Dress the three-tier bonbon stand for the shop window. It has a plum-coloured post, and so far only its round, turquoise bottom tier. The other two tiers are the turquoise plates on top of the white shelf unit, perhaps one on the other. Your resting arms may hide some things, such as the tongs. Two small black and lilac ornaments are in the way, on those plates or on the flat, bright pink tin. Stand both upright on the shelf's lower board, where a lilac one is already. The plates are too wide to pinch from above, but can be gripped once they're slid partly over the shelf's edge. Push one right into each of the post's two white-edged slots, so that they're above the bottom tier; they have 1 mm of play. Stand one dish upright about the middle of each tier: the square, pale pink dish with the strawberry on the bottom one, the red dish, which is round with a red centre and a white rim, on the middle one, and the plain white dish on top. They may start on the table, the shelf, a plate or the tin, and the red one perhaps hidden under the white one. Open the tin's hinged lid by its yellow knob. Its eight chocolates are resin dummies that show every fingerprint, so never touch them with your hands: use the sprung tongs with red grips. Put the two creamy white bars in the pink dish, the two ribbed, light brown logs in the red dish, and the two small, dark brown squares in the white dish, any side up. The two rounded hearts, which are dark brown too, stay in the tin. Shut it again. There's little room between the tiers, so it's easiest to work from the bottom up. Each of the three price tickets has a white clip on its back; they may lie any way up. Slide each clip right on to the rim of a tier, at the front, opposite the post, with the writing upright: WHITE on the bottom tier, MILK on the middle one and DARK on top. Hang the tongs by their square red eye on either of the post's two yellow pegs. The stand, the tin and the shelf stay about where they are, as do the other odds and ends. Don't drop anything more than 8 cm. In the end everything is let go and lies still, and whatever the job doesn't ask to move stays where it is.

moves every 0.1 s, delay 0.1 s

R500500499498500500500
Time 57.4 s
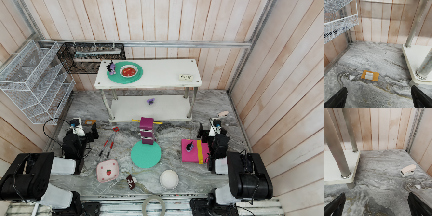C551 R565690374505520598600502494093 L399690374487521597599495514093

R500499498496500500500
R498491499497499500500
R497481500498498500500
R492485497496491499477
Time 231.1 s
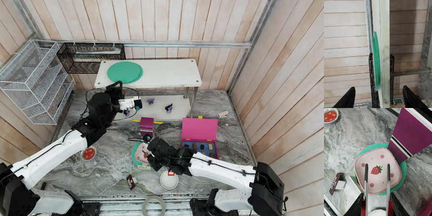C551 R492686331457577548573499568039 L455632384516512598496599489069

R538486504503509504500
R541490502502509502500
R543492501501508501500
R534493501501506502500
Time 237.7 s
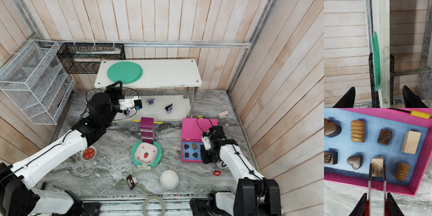C551 R558710335496598520599501514029 L455632384516512598496599489069

R501503498499500500494
R500503498499500500494
R500503498499500500494
R500503498499500500504
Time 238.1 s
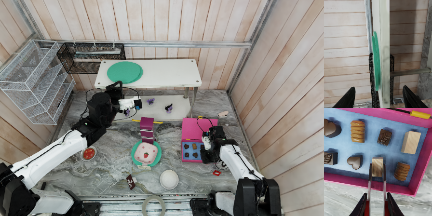C551 R558710335496598520599501514029 L455632384516512598496599489069

R500503498
R500503498
R500503498
R500503498
R500502498
R500503498
R500493494497500500500 L496507497496497496500
R500485491496500500500 L491515494492495492500
R499475492496499499500 L486524489487491487500
R498466495498498499500 L481530485483489485500
R489461498502492499500 L478531480482488483500
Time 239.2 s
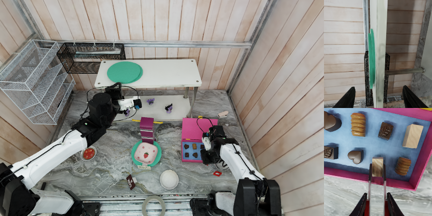C551 R558707333496599515599502514029 L453636384512518598507598481069

R480462496504486498500 L478531477482488483500
R470465494505482498500 L480531476482488483500
R467466494506481497500 L481532476482489484500
R478473497505487498500 L486527481486491489500
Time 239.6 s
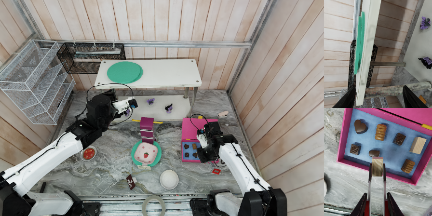C551 R549698332493598518595501532029 L448642378506531595526591469069

R478473500506488498500 L486526481487492490500
R475473501507488498500 L485526481487491489500
R476474502507489499500 L486522482488492491500
R472473502507488500500 L485522482488492490500
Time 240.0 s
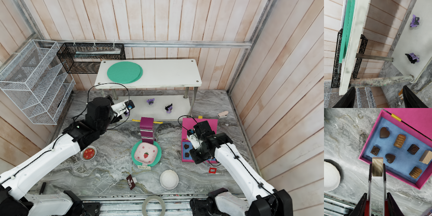C551 R539694331490597521588499548029 L445647375504540592538584462069

R471473502508488500500 L485522481487491489500
R473475502507488499500 L487520482489492491500
R470476502507487500500 L487520481488492490500
R468477502506487499500 L486520481488492489500
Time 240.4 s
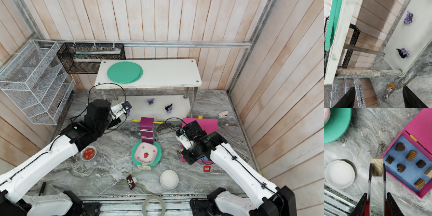C551 R530689330486596524580497560029 L443651371501548588548577458069

R470478502506488499500 L487519482488493490500
R466478502506487500500 L486519482488493490500
R465479503506486500500 L487519481488492490500
R464480503506486501500 L488518481488493490500
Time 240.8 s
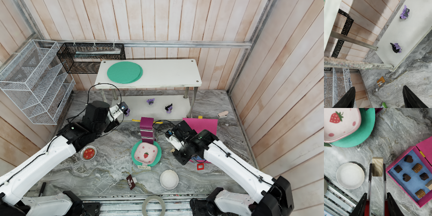C551 R519686329483596523569495573029 L440655368501556583559567455069

R461483504505485501500 L488518481488492490500
R459485505504485501500 L487518481488492489500
R458486506503484501500 L488517481489492490500
R456491508501485501500 L488517480488492489500
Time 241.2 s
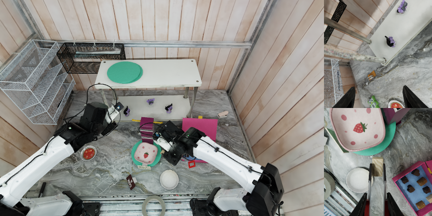C551 R507685328482596519557494582029 L437659364501563578568556454069

R456496509499485501500 L488519478487492489500
R461497508498487501500 L489518480487492490500
R464501507497488501500 L488520478486492490500
R466503507496490501500 L488522476485491488500
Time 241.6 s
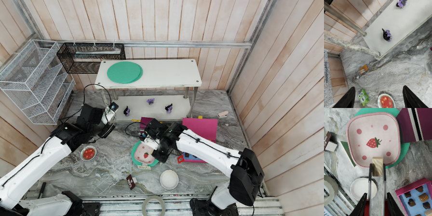C551 R496688331483598513547497588029 L435663361502570572577544455069

R469504508496491501500 L486522474484490487500
R473505508496492500500 L487523473483489486500
R482499504498494501500 L488526471482489486500
R488493502500495502500 L488528471481489486500
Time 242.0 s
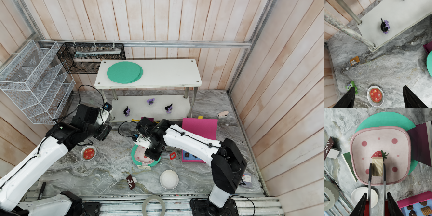C551 R489694333485599506542501591029 L431666357505577564587528460069

R493489500501496503500 L488528470481489487500
R493488500501497503500 L490525471482490487500
R494488501501497503500 L493520474485492490500
R494488501502497503500 L493518477488494492500
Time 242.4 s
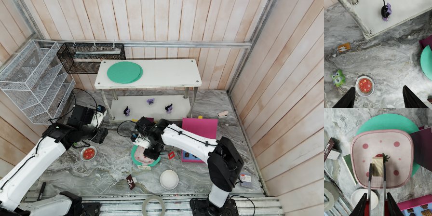C551 R489694333484599505541502591029 L428671352508584554594512467069

R495490500501498502500 L493515480489495494500
R498494499 L491515481490495495500
R500496499 L492514482491495496500
R501498499 L492514483491496497500
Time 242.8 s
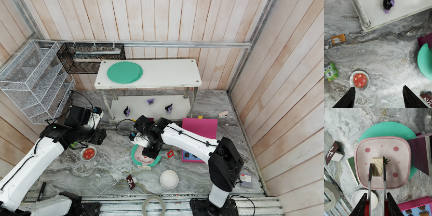C551 R487692334482598506539502592029 L426674350510586550596505472069

R501498499 L491513484492496498500
L491512486493496499500
R500498500 L493511486493497500500
L496510486494499500500
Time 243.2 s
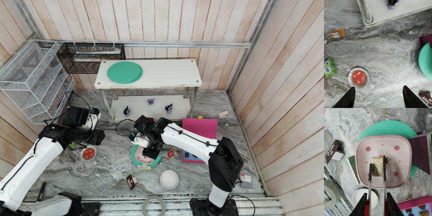C551 R488692333483598505539502592029 L424675349510587548597502476069

L496509487494499500500
L496508487495499500500
L496508487495499500500
L497508487495500500500
L497507489495500500500
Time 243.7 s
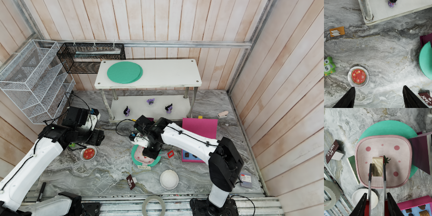C551 R488691333483598505539502592029 L424676348510588546597501476069

L498504493497500500500
L499502496
L500501498
hold
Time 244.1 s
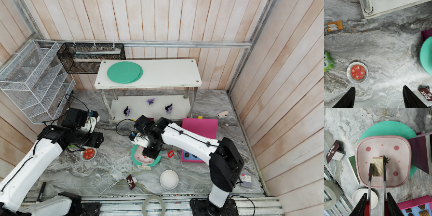C551 R488691333482598506539502592029 L423677346510590543597500476069

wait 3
R498503499500500499500
R497506498500499497500
R498506499
R499506501
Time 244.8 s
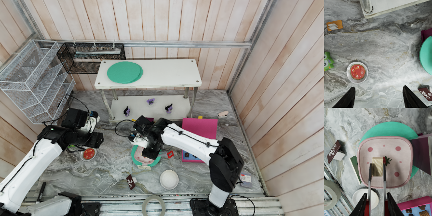C551 R486691332482598506537502593029 L423677346510590543597500476069

R501512503
R501516504500501498500
R500519505
R501522504
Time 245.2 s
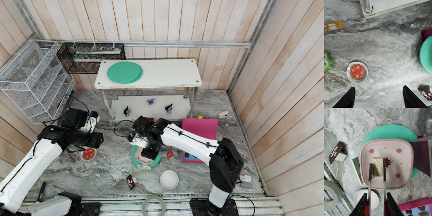C551 R486691333481598506537501593029 L423677346510590543597500476069

R504524502499501496500
R505525500498501495500
R506526500498501495500
R506524500498501495500
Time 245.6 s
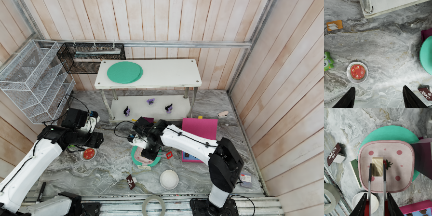C551 R486693333480598507537501593029 L423677346510590543597500476069

R506522500498501495500
R505519501498501496500
R504518501499501496514
R505518501498501495509
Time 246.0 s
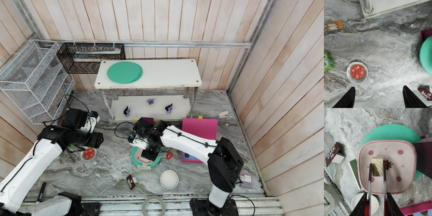C551 R486694333481598506537501593033 L423677346510589544597500476069

R505516501498501496500
R504510501499501497500
R503503501
R501500501
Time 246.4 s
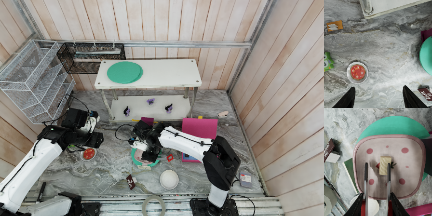C551 R487698332484599505537502593039 L423677346510589544597500476069

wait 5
R505491497
R510482495499501498500
R514474495500502499500
R515466496502504501500
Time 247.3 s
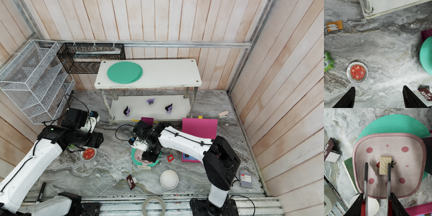C551 R488698332487599504538502593039 L423677346510589544597500476069

R521462497505508505500
R525461498507511507500
R535467496507513507500
R543476493506514505500
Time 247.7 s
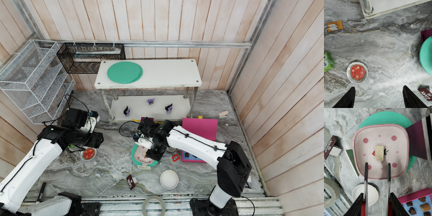C551 R495688331482598511546498589039 L423677346510589544597500476069

R534486494503511503500
R534490496503511503500
R536493499503512503500
R529495499502510503500
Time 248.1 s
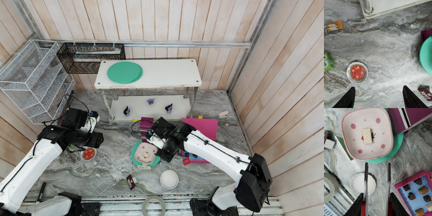C551 R507686330482597516557497582039 L423677346510589544597500476069

R529493503503511503500
R531496506503512504500
R531499504502511503500
R534500508503513503500
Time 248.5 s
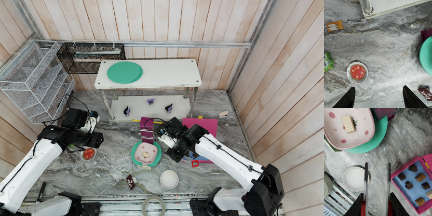C551 R519686331484597520569497573039 L423677346510589544597500476069

R532499510504513504500
R529501510503511503500
R531502512503512504500
R531502515504512504500
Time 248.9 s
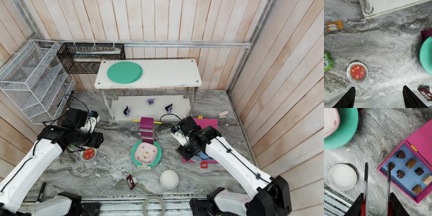C551 R530688335487596523580496560039 L423677346510589544597500476069

R527502513504510504500
R527502514504510504500
R527503516505511504500
R524503514504510504500
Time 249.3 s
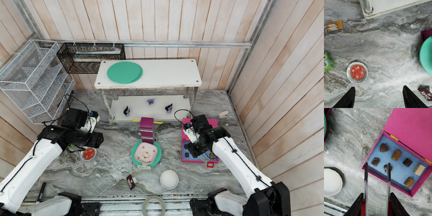C551 R542691339491596525590497544039 L423677346510589544597500476069

R527504516505511503500
R528505517505512503500
R525506516504510503500
R527509516503512503500
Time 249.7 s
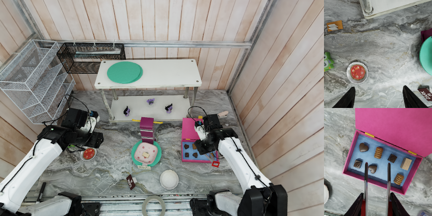C551 R554694342496596528596497527039 L423677346510589544597500476069

R526510516503512503500
R524510515504511503500
R521510512503510503500
R515508510503508503500
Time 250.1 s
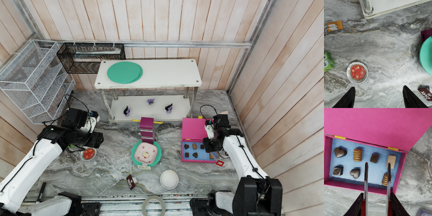C551 R563698345499596528599497512039 L423677346510589544597500476069

R511507508502507503500
R508506507502506503500
R504504506502504503500
R503504504502503503500
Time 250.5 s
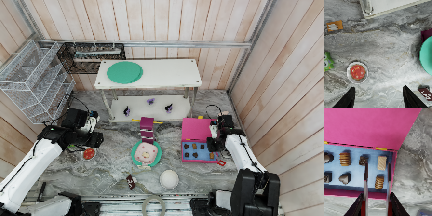C551 R568701346501596527600498504039 L423677346510589544597500476069

R502504503501503503500
R502505502501503503500
R502505502500503503500
R502505501500503503500
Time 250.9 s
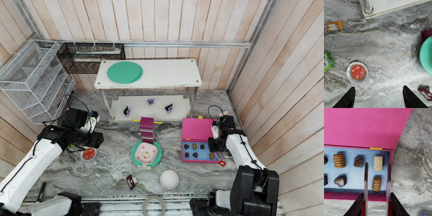C551 R569703346501597526600498501039 L423677346510589544597500476069

R500503502501502503500
R498501502502501503500
R497499503502500502500
R497499503502500502500
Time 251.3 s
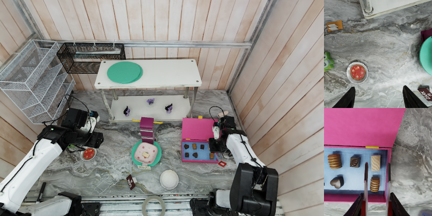C551 R570704346502597525600499499039 L423677346510589544597500476069

R497498503502500502500
R497498503502499502500
R497499502
R498499502
hold
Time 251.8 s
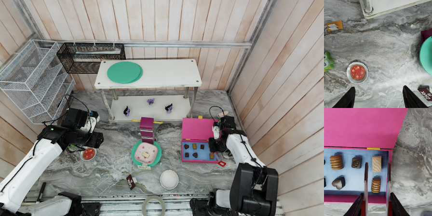C551 R570704347500597526600500499039 L423677346510589544597500476069

hold
hold
hold
R500501498498499500500
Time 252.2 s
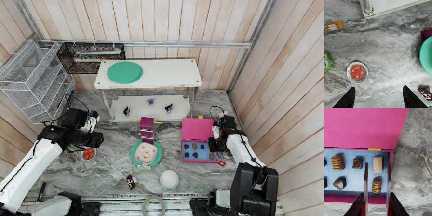C551 R569704347499597526600501499039 L423677346510589544597500476069

R499502496496499501500
R499503496495499501500
R499503496495498501500
R499501498496498500500
R500499499497498500500
R500497500
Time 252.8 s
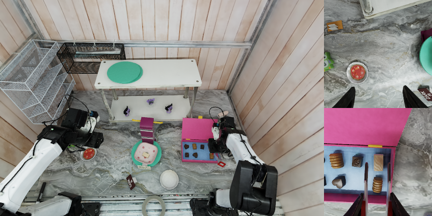C551 R569706346498597523600502499039 L423677346510589544597500476069

R500497501
R500497501
R500498501
R500502501500500500500
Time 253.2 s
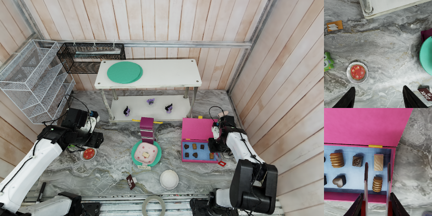C551 R569705346498598522600502500039 L423677346510589544597500476069

R500505502
R500508502
R500510502
R501512502
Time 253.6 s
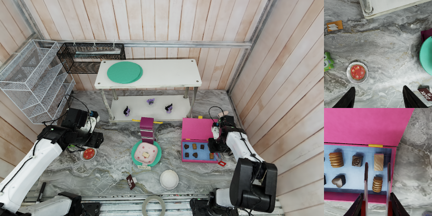C551 R569706346498598521600502500039 L423677346510589544597500476069

R500514500
R500513499
R500512498
R499512498
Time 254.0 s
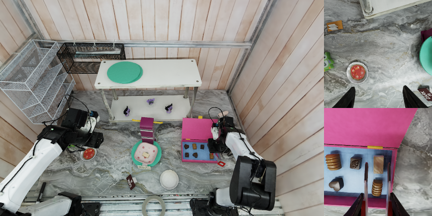C551 R569708346498598521600502500039 L423677346510589544597500476069

R499512497
R499510497
R500508498
R500506499
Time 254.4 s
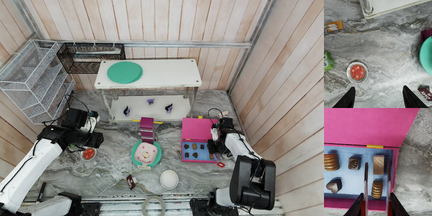C551 R569710346498598522600502500039 L423677346510589544597500476069

R500507498
R499507497
R499507497
R500505497
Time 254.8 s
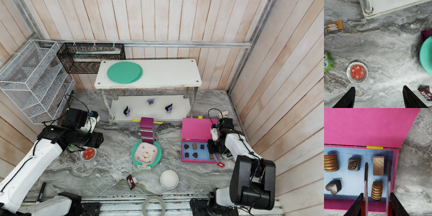C551 R569711346498598521600502500039 L423677346510589544597500476069

hold
hold
hold
hold
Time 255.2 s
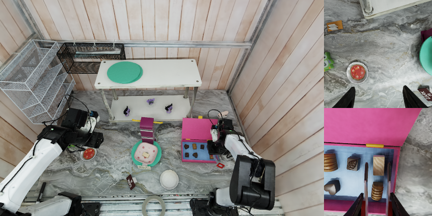C551 R569711346498598522600502500039 L423677346510589544597500476069

hold
R500500500500500500494
R499500500499500500494
R499500500499500500488
R500500500500500500488
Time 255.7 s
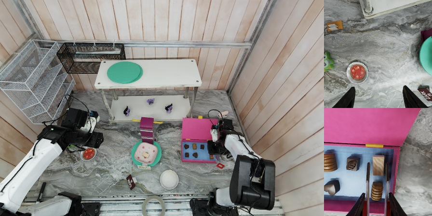C551 R569711346498598522600502500031 L423677346510589544597500476069

R500499500500500500488
R500499500500500500488
R500499500500500500494
R500499500500500500494
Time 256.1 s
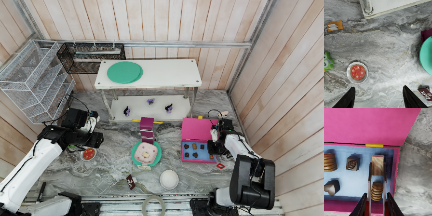C551 R569711346498598522600502500029 L423677346510589544597500476069

R500499500500500500494
R500499500500500500504
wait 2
R499490497498500500500
R499481493497500500500
R498472495498503500500
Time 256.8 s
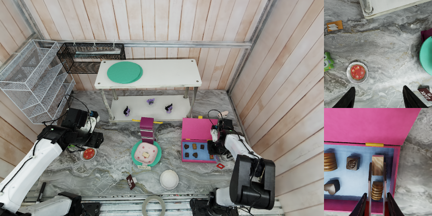C551 R569711344498598519600502500029 L423677346510589544597500476069

R498466497500505499500
R489467494500511498500
R481471489499517497500
R472476485499520497500
